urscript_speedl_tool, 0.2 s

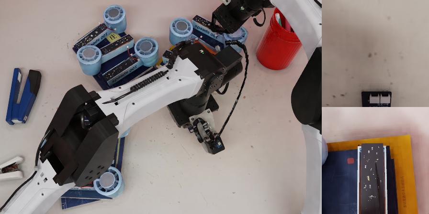R 152 607 537, -35 89 28, 65 2 76, 29. L 78 697 306, 0 100 1, -90 1 -44, 19. Camera 711, 1 90 44, 100 -1 0

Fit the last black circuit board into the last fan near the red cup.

speedl(in_tool([0.049, -0.012, -0.102, -0.09, 0.21, -0.09]), a=5) # right
rq_move(164) # right
speedl(in_tool([-0.008, 0.030, -0.089, 0.48, 0.23, -0.29]), a=5) # left
rq_move(255) # left
